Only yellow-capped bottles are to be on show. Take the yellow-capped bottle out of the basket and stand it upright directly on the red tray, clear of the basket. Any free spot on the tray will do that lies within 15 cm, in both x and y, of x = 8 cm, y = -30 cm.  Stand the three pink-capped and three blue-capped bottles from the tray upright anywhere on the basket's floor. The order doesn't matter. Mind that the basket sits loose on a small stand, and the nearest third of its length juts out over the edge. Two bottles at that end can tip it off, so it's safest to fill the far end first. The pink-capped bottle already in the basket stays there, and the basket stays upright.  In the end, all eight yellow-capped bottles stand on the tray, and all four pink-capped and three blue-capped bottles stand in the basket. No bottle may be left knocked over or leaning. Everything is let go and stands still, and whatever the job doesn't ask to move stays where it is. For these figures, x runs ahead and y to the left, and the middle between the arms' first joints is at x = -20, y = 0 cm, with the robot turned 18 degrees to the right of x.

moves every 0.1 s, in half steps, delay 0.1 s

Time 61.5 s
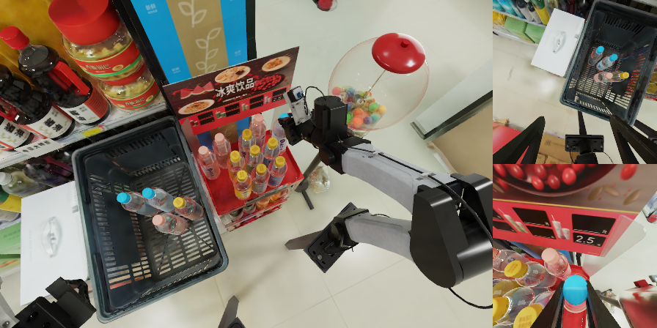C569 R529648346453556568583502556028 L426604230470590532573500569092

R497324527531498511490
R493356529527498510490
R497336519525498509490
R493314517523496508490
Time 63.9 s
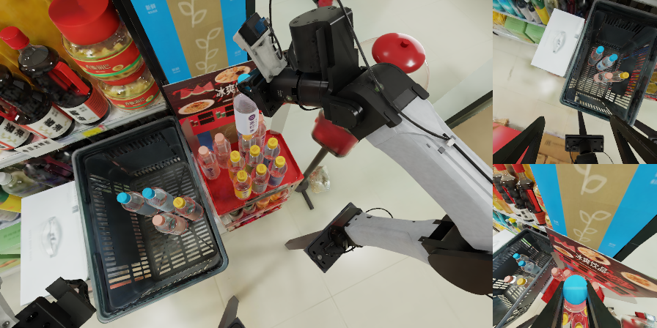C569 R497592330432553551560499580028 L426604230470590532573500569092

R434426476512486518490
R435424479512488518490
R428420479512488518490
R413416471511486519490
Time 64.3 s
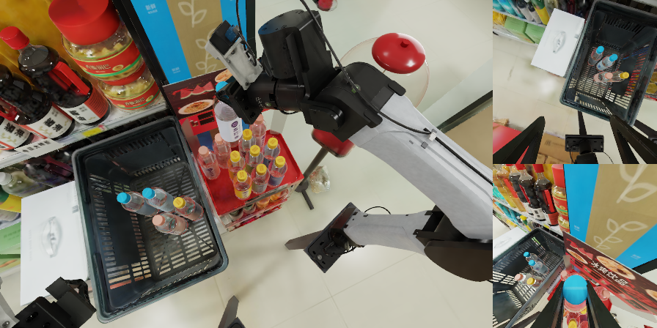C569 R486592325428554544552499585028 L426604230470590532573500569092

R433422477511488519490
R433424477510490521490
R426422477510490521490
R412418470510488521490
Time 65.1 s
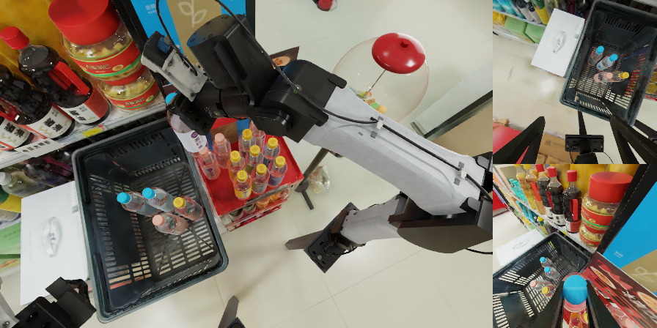C569 R464589316422553534539499592028 L426604230470590532573500569092

R432432484507494519490
R432440486506496521490
R428444489507496522490
R413448486507496522490
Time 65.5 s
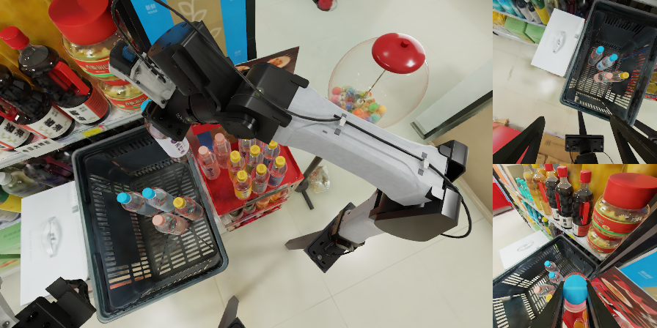C569 R453591313421553530535499594028 L426604230470590532573500569092

R431446488507496522490
R441462492504498519490
R446472498505500518490
R437484497505500518490
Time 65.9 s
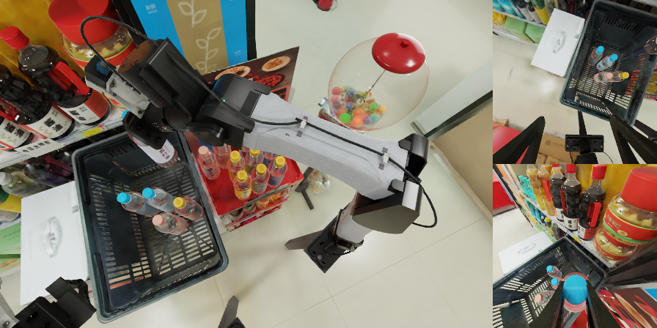C569 R443595311420553527532499595028 L426604230470590532573500569092

R450478496503500517490
R448490495503500517490
R445496497503500517490
R437512497504500515490
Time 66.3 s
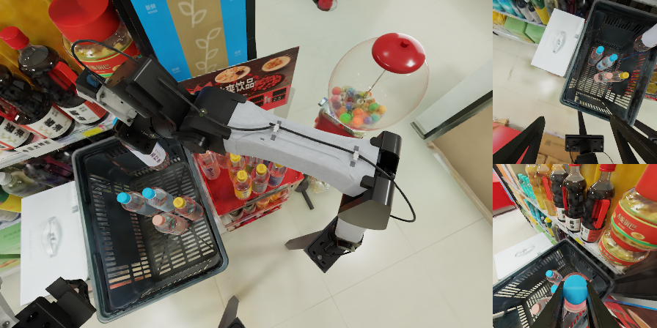C569 R435600311418551527531499595028 L426604230470590532573500569092

R453514495502500508490
R451526494500500507490
R446522495502500511490
R437524497503500514490
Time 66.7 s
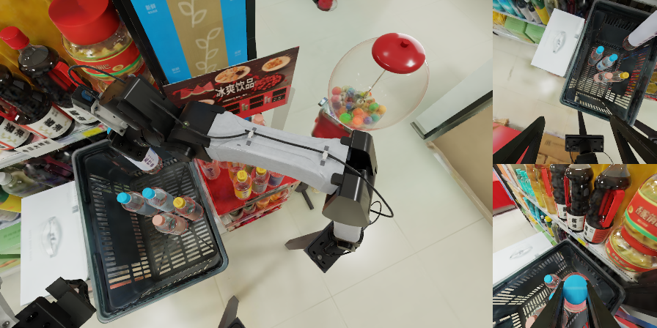C569 R428609311418551527530499595028 L426604230470590532573500569092

R451510494501500513490
R446510495503500514490
R435504497502502518490
R430496497506502521490
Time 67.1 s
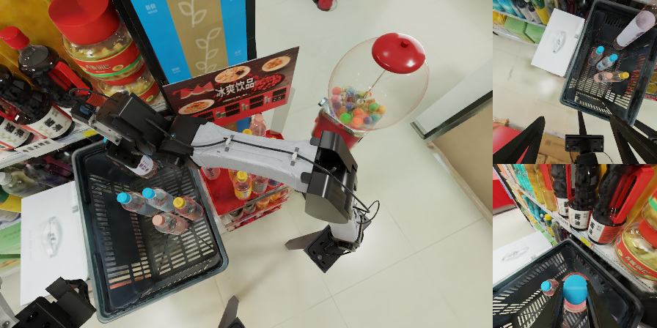C569 R421618311418551526530499595028 L426604230470590532573500569092

R434504495503500517490
R431498495504498519490
R426484499505498525490
R440458501505500525490
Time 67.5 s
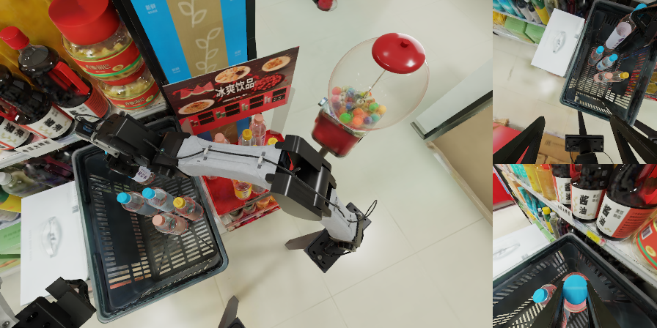C569 R414634310419553525529499596028 L426604230470590532573500569092

R442462497505500525490
R437468497505498525490
R430482497505498525490
R443476496504498522490
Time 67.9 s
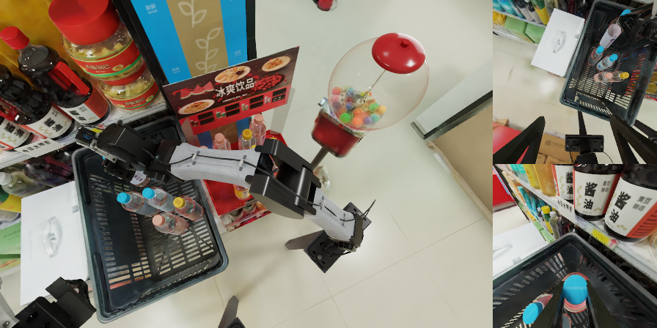C569 R407641310417551525528499596028 L426604230470590532573500569092

R453486495503500517490
R457490496503500517490
R456494497504500519490
R461474498504500519490
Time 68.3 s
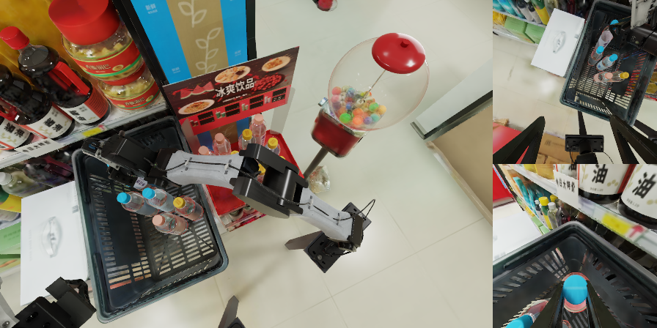C569 R404653310418553524527499596028 L426604230470590532573500569092

R471484497502500516490
R476488496501500513490
R479494496502500511490
R482504495502500508490
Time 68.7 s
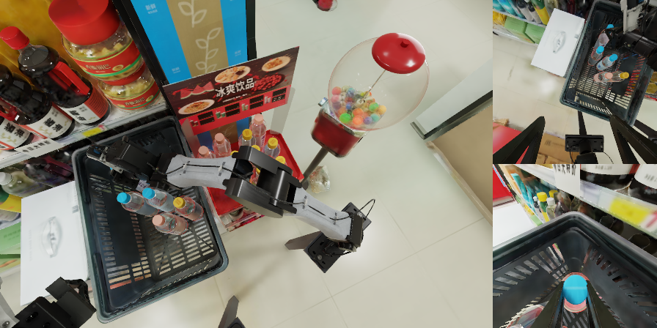C569 R403659310419553524527499596028 L426604230470590532573500569092

R484500494500500507490
R486500493500500507490
R487500494500500507490
R490506493499500504490
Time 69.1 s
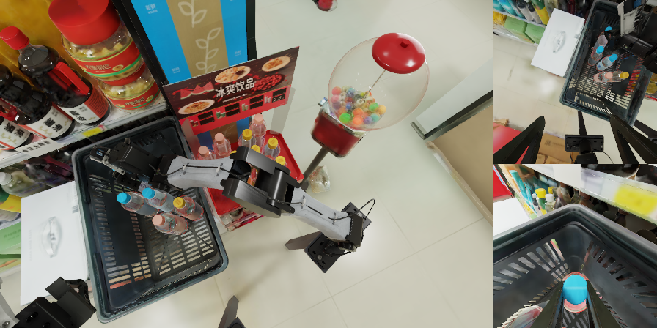C569 R403662310419553523527499596028 L426604230470590532573500569092

R490512493
R491516492499500502490
R493522493
R494528491498500499490
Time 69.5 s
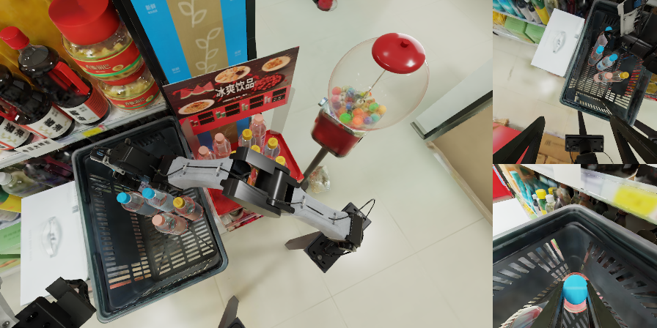C569 R403662310419553523527499596028 L426604230470590532573500569092

R494530491
R494530491
R494530491
R496530492
R494530491
R494530491
R494530491
R496530492
R496530492
R496530492
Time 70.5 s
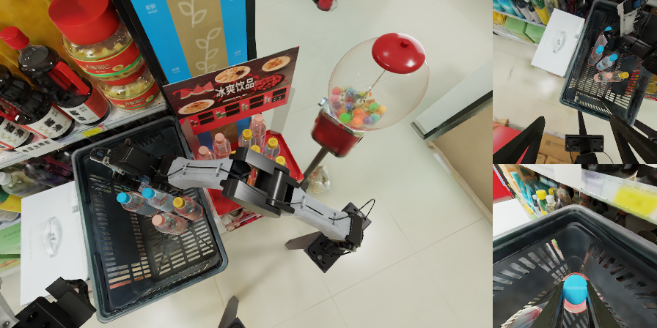C569 R403662310418553524527499596028 L426604230470590532573500569092

R497530493
R496530492
R497530493
R497530493
R497530493
R497530493
R497528493
R497528493
R499528494
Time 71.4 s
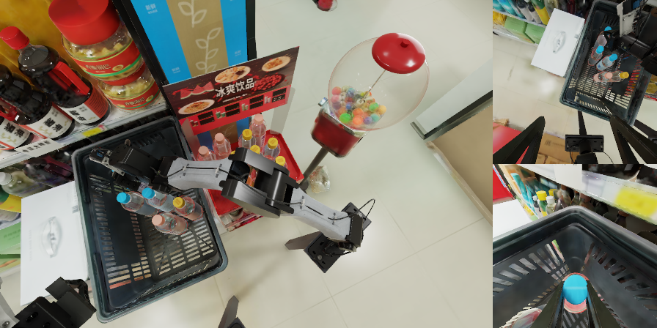C569 R402662309418552524527499596028 L426604230470590532573500569092

R499528494496500495490
R501526496496500495490
R497518491495498497523
R494510487497496498523
R496492485497496501515
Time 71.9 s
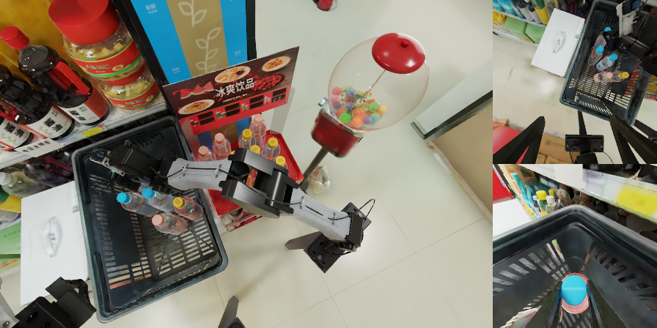C569 R403663309418552524527499596042 L426604230470590532573500569092

R494466484497496505500
R508444484498496506500
R523424484498496506500
R552394487499498504500
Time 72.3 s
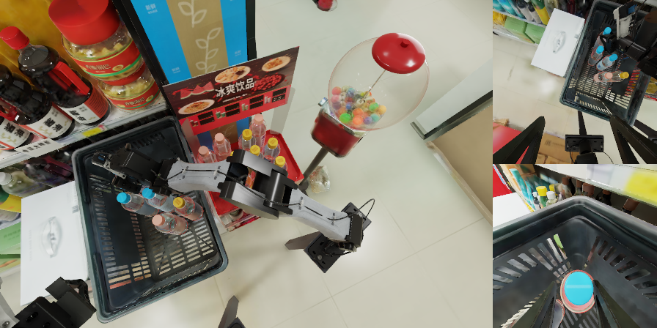C569 R404665307419554523527500596050 L426604230470590532573500569092

R573366491500502507500
R581366501501506510500
R582386511501508510500
R583418516500510507500
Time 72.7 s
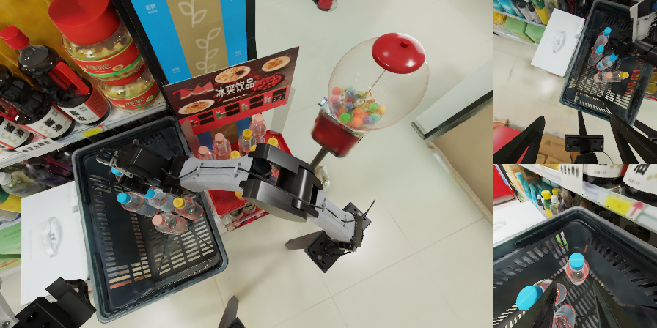C569 R415653304419554523527500596050 L426604230470590532573500569092

R563444520501510506500
R567448530501514506500
R576446534501516506500
R589440535501518506500
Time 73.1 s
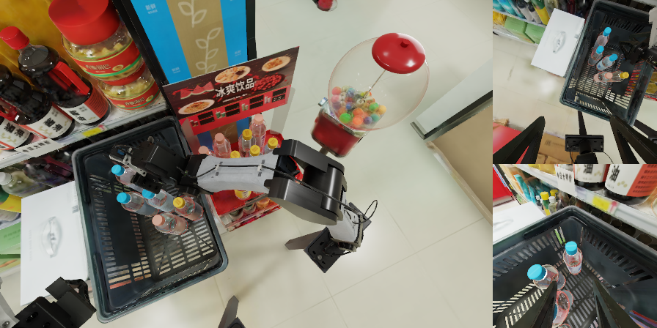C569 R426650305421555525530501595050 L426604230470590532573500569092

R569438534504516508500
R568440531504518508500
R577452529503518507500
R591456534502520504500
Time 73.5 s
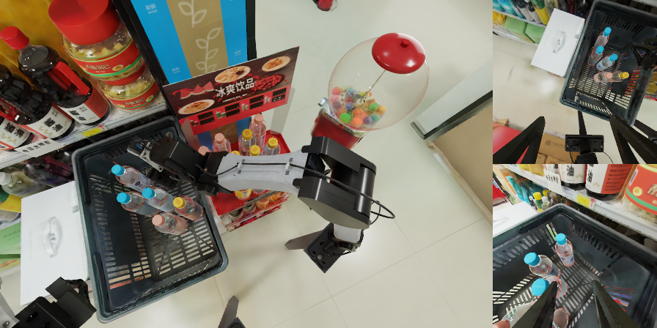C569 R437646307423556530537500593050 L426604230470590532573500569092

R572454533503518507500
R570456532503518507500
R578464530503520507500
R592468535502524504500
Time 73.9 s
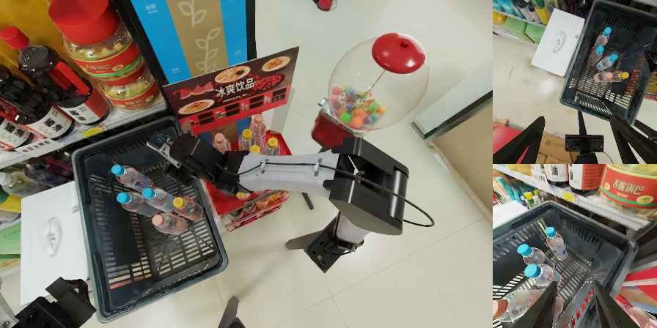C569 R449644310425556536544500590050 L426604230470590532573500569092

R572464533503520507500
R571466535503522507500
R579474536502522504500
R592478539502526504500
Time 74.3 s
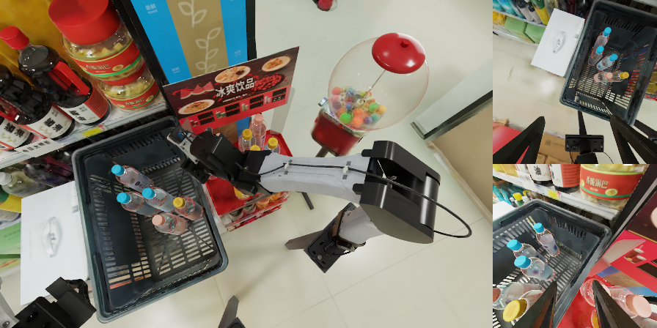C569 R461643313429556543552500586050 L426604230470590532573500569092

R573474534504522505500
R574478533502524504500
R581482534501526503500
R593484540501528503500
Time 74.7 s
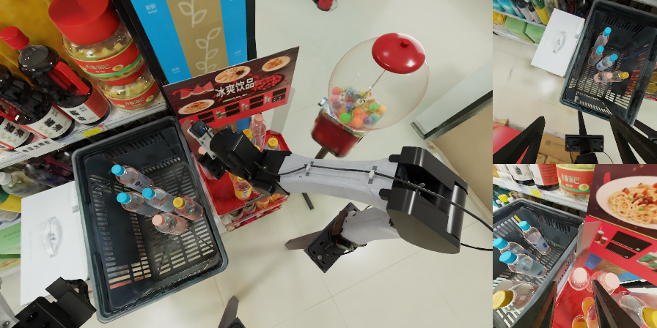C569 R472643318434555550560500580050 L426604230470590532573500569092

R576482534502524504500
R574486533502524501500
R582492532502526501500
R594492539502530501500
